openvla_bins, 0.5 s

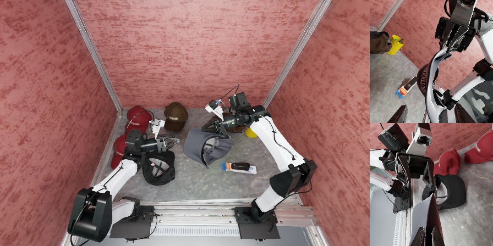R 91 27 681, -91 30 30, 14 -45 88, 6. L -39 80 701, 98 -16 13, 15 9 -98, 50. Camera 890, 1 -63 -77

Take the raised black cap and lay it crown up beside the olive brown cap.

129 128 127 128 128 128 0 129 130 129 126 128 126 141
